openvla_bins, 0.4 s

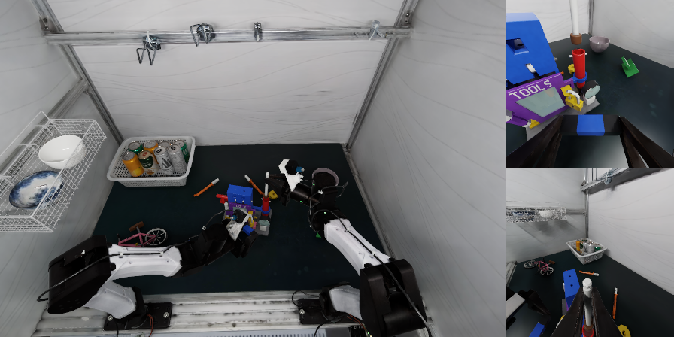R 52 34 766, -85 -38 37, 52 -65 55, 9. L -19 212 814, 65 -20 73, 71 50 -49, 71. Camera 879, -1 -65 -76

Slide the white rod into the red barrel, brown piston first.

128 128 128 130 129 128 0 128 128 128 128 128 128 175
